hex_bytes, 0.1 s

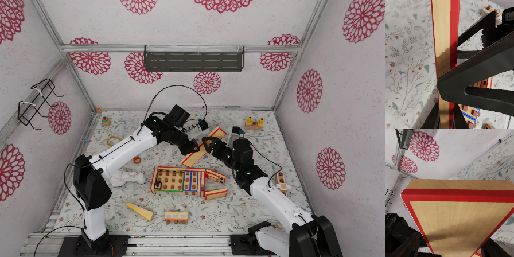R 64 667 469, -57 28 77, 59 80 15, 77. L 6 681 451, 58 80 15, 41 -13 -90, 16. Camera 890, -1 77 63, 100 1 0

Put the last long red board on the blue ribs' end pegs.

7FC804800800800800288800800800800800800FFF
